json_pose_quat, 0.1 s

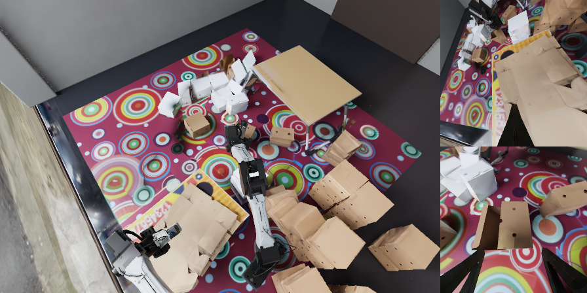R 484 -558 171, 22 -72 -66, -96 -29 1, 92. L 341 47 368, 14 -73 -67, -91 17 -37, 0. Camera 85 36 1260, 35 -37 -86, -72 -69 0
{"right": {"position": [0.484, -0.558, 0.171], "rotation": [0.249, 0.732, -0.541, 0.331], "gripper": 0.092}, "left": {"position": [0.341, 0.047, 0.368], "rotation": [0.169, 0.529, -0.745, 0.370], "gripper": 0.000}}

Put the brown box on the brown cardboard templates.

{"left": {"position": [0.346, 0.047, 0.367], "rotation": [0.178, 0.527, -0.742, 0.376]}}
